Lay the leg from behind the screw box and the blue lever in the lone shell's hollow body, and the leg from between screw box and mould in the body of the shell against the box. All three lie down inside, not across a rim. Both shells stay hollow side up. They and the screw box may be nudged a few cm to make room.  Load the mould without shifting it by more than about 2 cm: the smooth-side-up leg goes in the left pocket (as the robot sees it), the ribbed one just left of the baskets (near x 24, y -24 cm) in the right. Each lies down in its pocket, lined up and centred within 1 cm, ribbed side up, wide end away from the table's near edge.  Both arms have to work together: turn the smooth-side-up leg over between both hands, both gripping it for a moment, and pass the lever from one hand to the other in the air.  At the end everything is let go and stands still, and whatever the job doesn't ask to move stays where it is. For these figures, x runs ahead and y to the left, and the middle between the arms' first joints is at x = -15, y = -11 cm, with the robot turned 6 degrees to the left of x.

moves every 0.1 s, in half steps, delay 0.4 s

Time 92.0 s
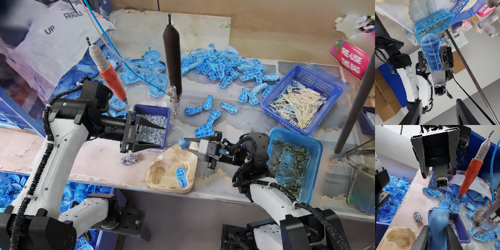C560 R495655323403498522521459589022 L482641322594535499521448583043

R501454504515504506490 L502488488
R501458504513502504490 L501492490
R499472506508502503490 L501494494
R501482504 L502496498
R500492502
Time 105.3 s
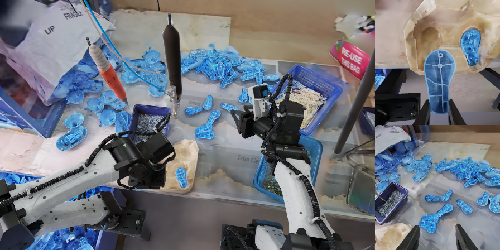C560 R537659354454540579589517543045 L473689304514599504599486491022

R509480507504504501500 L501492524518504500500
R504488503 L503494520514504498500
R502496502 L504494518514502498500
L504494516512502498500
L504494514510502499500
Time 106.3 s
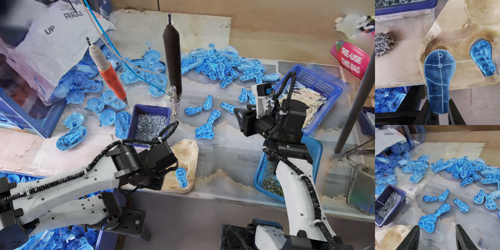C560 R539658355457541580590519539045 L470690309505598521597500476022

hold
L502508500498504500500
L504516501498506500500
L504530503496508501500
L504536503494508501500
L506536501494510501500
L506526501494506499500
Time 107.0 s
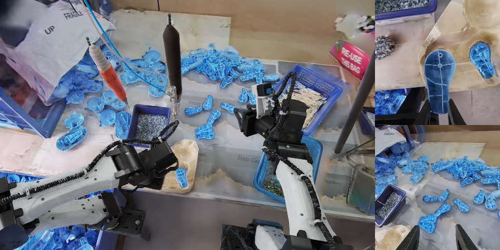C560 R539658355457541580590519539045 L470690310506597523597500476022

L508522499494504499500
L506522499494502497500
L504526498492500499500
L501526496492498499500
L503522496492498499500
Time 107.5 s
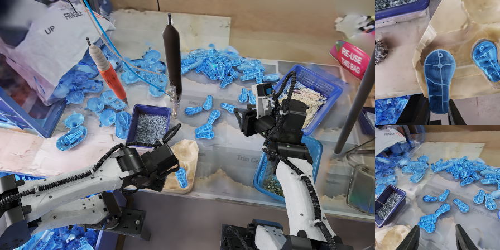C560 R539658355457541580590519539045 L471695311506597523595502470022

L503522494492498497500
L503516494492498497500
L501514494492498497500
L501510494492498499500
L501510494492498499500
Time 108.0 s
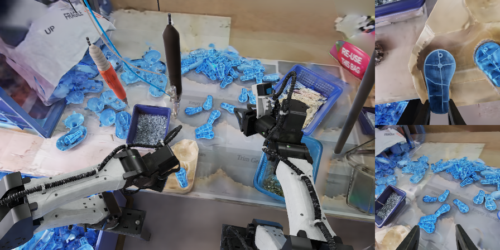C560 R539657355457540581590518539045 L471698311506597523595502469022

L499510492492498499514
L499510492492498499513
L499508492494498499509
L499504494
hold
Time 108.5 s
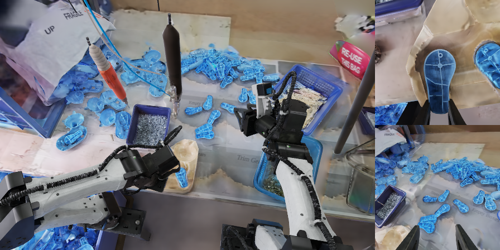C560 R539657355457540581590518539045 L471699311506597523595501469023

hold
hold
hold
hold
hold
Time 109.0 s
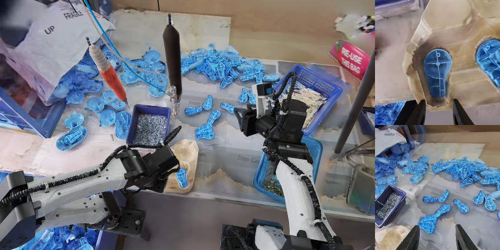C560 R539657355457540581590518539045 L471700310507598520595500469034

L500492500
L500482500
L501452504
L503422508
L506390511500500500525
L499378510500502500525
L488398502497502504514
L481426494495504509500
L478458487493504511500
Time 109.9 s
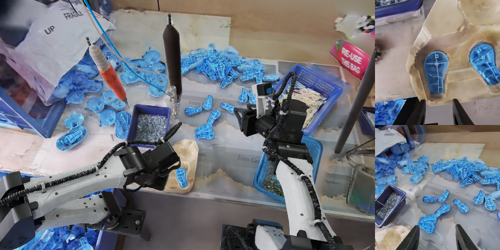C560 R539657355457540581590518539045 L473694312508597521595499470040

L480478486495504509500
L485486490495504507500
L489486491497504504500
L493486495
L495486495
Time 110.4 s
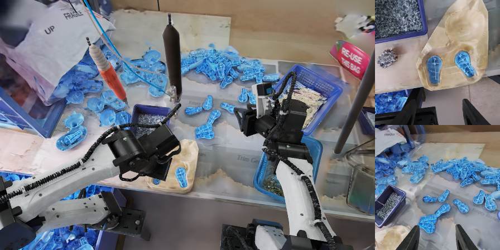C560 R539657355457540581590518539045 L474679314509597522596497471058

L498486496
L498492498
L498496498
hold
hold
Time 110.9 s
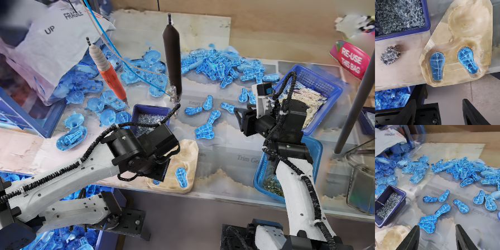C560 R539657355457540580590518539045 L473678314508598520595499470058

hold
hold
hold
hold
hold
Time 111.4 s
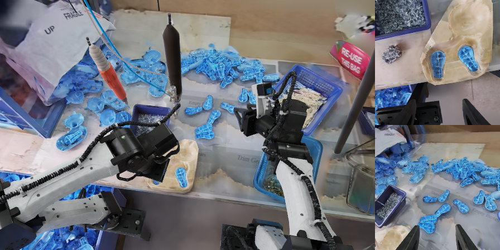C560 R539657355457540580590518539045 L472678313507598520595500469058

hold
hold
hold
hold
hold
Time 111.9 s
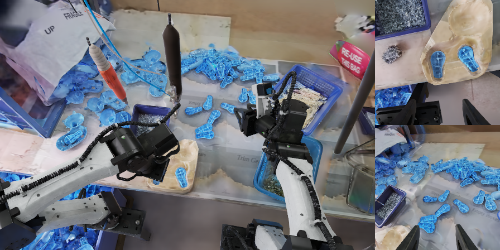C560 R539657355457540580590518539045 L472678313507598520595500469058

hold
hold
